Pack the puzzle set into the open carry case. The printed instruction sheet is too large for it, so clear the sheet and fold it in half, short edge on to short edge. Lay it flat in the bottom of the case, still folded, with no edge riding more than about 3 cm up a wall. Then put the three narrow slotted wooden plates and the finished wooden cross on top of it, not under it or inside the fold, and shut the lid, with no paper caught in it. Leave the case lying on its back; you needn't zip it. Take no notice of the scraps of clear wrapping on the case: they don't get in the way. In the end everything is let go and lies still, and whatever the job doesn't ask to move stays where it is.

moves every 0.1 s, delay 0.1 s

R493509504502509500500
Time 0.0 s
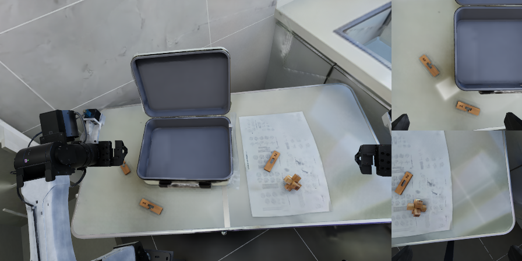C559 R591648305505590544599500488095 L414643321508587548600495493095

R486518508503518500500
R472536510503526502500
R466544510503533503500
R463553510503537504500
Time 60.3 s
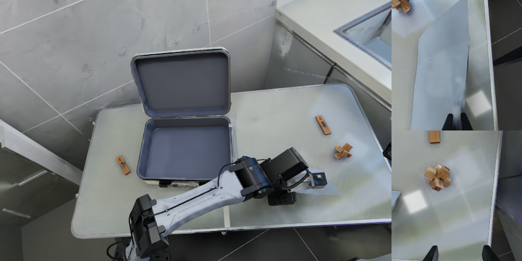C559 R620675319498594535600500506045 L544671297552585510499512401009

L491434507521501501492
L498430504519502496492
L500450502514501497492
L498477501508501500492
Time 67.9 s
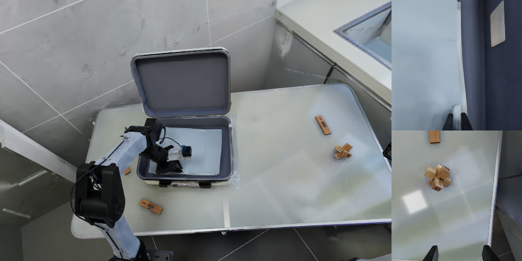C559 R620675319498594535600500506045 L456707328547585478496477403009

L499507496493500505492
L499502494495500504492
L499501495496501504492
L499501495496501504492
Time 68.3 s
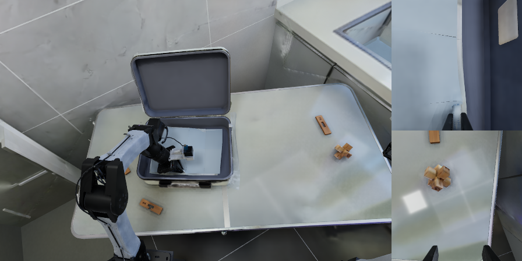C559 R620675319498594535600500506045 L456709328546585476496475403009

L499502495496501504492
L499502495496500503492
L499503495496500502492
L499502497497500501492
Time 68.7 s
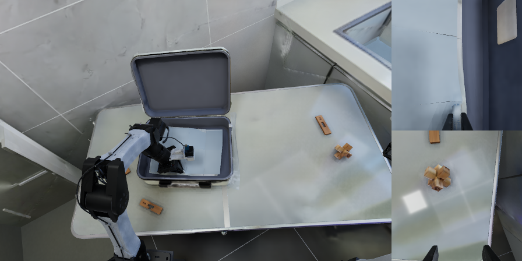C559 R620675319498594535600500506045 L456709327544586474496473404009

hold
hold
hold
hold
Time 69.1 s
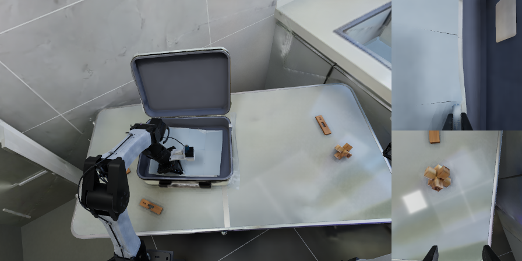C559 R620675319498594535600500506045 L455709327543586472497471404009

hold
R496507517504500500500 L501499500501500500520
R492515533507501499500 L501499500501500500520
R484528550509500500500 L500499501501500500516
R476538561509499501500 L500499501
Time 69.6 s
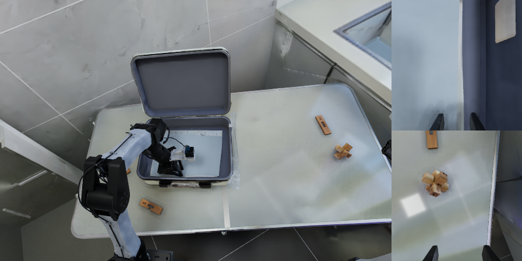C559 R620677323499592538600499505045 L456709327543586472496471404027

R473543567510498502500 L498478495498500500500
R474543568511499502500 L497457489495499501500
R474541568512499501500 L479440493494489503500
R473540567512499501500 L461430497494480506500
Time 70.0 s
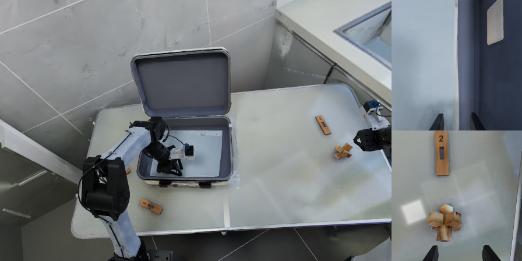C559 R611692341496590543600500510045 L455705326542585470497468405027

R472538565512499501500 L444440502494469508500
R473537562511499502500 L434454506494462510500
R479524552510500501500 L442473505492454512500
R484510543509500500500 L452484506491447513500
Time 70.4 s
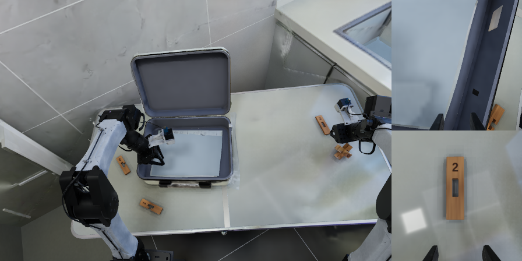C559 R602711359492588547599502513045 L436688332544588483534466412027

R492496530508500500500 L456489507491444514507
R497490521507501499500 L455491508492442515507
R499492514505501499500 L451496507491441515507
R498496509503501500500 L446499506491440515500
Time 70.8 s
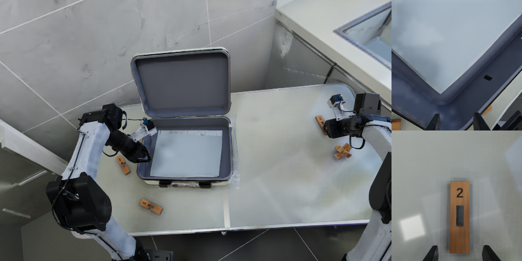C559 R600711365492586551599501513045 L425685334538592493573466441035

R498497508 L446500506491439516500
R498497508 L446499507492440517500
R498498508 L448499508493439517506
R498499506 L448500510493439518506
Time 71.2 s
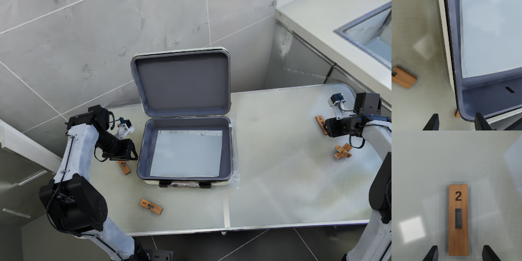C559 R600710366492585553599501513045 L408686336522597500597478502039

R499501503 L452508513494440518506
L455515514494442517500
L457537518500460513500
L456552523505477510500
